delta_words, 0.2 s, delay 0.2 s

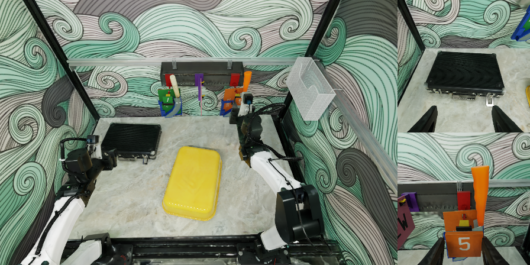R 173 545 619, -2 -9 100, 100 1 2, 42. L -383 677 462, -2 42 91, 100 1 1, 63. Camera 908, 0 77 64, 100 0 0

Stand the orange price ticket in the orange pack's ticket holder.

R down 2 away 26 tipaway 2 close 42 L right 0 tipaway 0 open 1
